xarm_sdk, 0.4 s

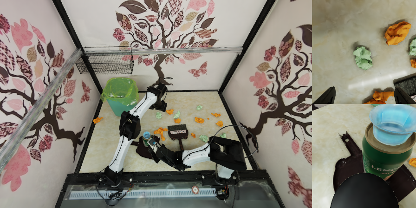R 168 91 73, 56 64 -53, 75 -67 -1, 37. L 449 39 122, 23 -8 -97, -30 -96 1, 80. Camera -125 56 888, 63 0 -77, -2 -100 -1
right.set_servo_cartesian([167.6, 91.5, 73.1, -179.3, -58.2, 47.6])
right.set_gripper_position(341)
left.set_servo_cartesian([449.2, 39.1, 121.8, 179.3, -14.3, -17.0])
left.set_gripper_position(732)

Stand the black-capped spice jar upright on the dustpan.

right.set_servo_cartesian([168.9, 93.7, 66.1, -178.6, -60.9, 46.0])
right.set_gripper_position(241)
left.set_servo_cartesian([478.7, 26.2, 42.3, 179.2, -16.9, -14.2])
left.set_gripper_position(740)
